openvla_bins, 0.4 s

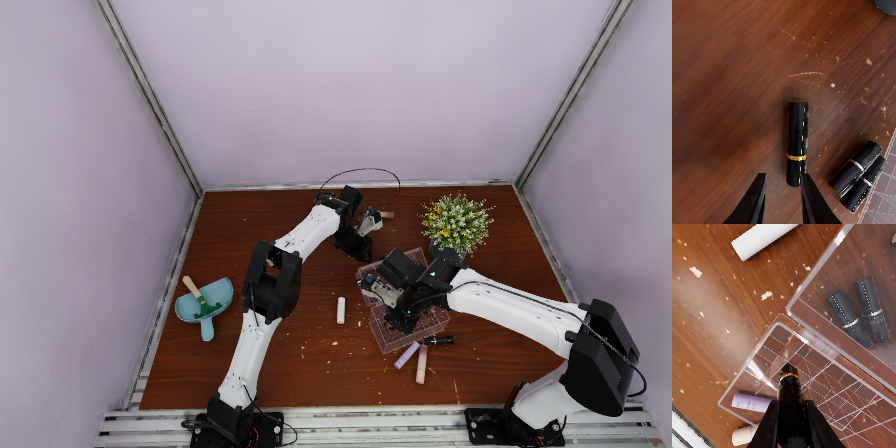R 142 224 809, -17 51 84, 54 -66 51, 18. L 84 98 975, 48 57 67, 65 28 -71, 26. Camera 868, -2 -63 -78

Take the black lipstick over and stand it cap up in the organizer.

129 134 135 129 130 127 0 128 128 128 128 128 128 72
